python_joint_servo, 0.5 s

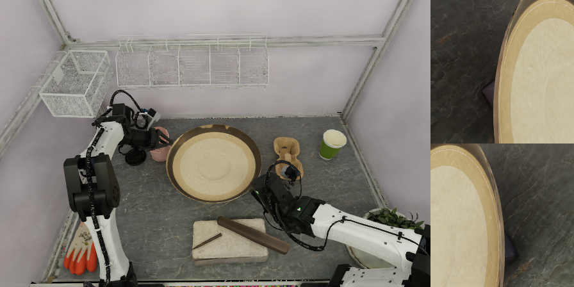R joints 49 74 44 -14 30 79, 292 -98 158, 78 14 -61, -38 -67 -64, 39. L joints 7 121 102 -54 52 11, 473 225 160, 27 -76 -59, -34 -65 68, 37. Camera -115 37 877, 63 1 -78, -1 -100 -2
right.servo_j([0.854, 1.284, 0.771, -0.250, 0.528, 1.382])
right.gripper.move(0.039)
left.servo_j([0.116, 2.110, 1.780, -0.938, 0.909, 0.200])
left.gripper.move(0.037)

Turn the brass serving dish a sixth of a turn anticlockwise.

right.servo_j([0.777, 1.404, 0.772, -0.095, 0.456, 1.314])
right.gripper.move(0.038)
left.servo_j([0.068, 2.122, 1.712, -0.778, 0.887, 0.102])
left.gripper.move(0.038)
